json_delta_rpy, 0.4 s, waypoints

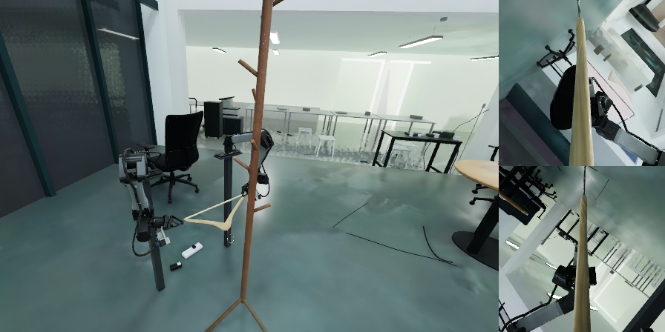R 272 -258 692, 30 88 -36, -78 1 -63, 60. L 284 196 692, 23 -91 -34, 75 -7 66, 12. Camera 1148 -680 1417, -63 67 -38, 71 70 5

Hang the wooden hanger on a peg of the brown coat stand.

{"right": {"position": {"x": -2.3, "y": -112.7, "z": 17.2}, "rotation": {"roll": -2.4, "pitch": -6.4, "yaw": -5.7}}, "left": {"position": {"x": 14.6, "y": -78.9, "z": 53.6}, "rotation": {"roll": 11.5, "pitch": -17.7, "yaw": -16.7}, "grip": 0.00}}
